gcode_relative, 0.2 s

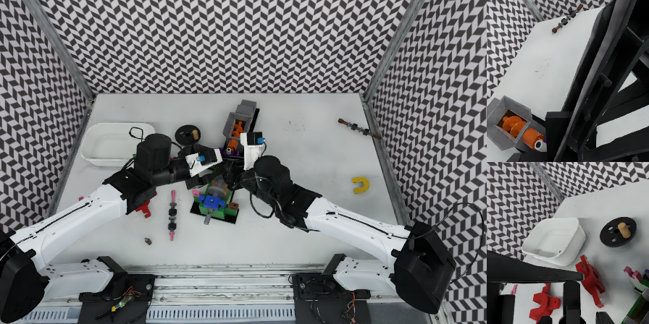R 276 0 237, 68 68 -26, 47 -69 -55, 25. L 280 23 223, 44 -81 -38, -87 -28 -40, 57. Camera -119 -39 880, 52 -1 -85, -1 -100 1

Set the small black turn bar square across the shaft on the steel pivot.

T1 G91 G1 X-0.6 Y1.1 Z0.4 A0.1 B0.2 C0.0 S24.9
T2 G91 G1 X0.0 Y0.0 Z0.0 A0.0 B0.0 C0.0 S16.0
